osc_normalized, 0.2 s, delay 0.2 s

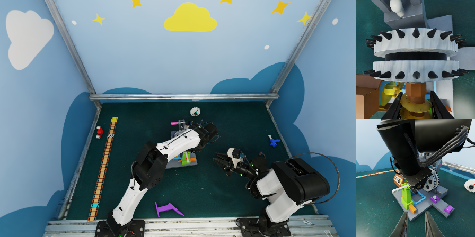R 272 -122 138, 50 86 -4, 87 -50 0, 26. L 362 22 92, 41 29 -86, 10 -96 -27, 38. Camera -112 78 906, 63 -3 -78, -2 -100 2

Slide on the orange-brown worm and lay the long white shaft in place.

[0.000, 0.000, 0.000, 0.000, 0.000, 0.000, 0.43, 0.000, 0.000, -0.003, 0.008, -0.014, -0.003, 0.41]
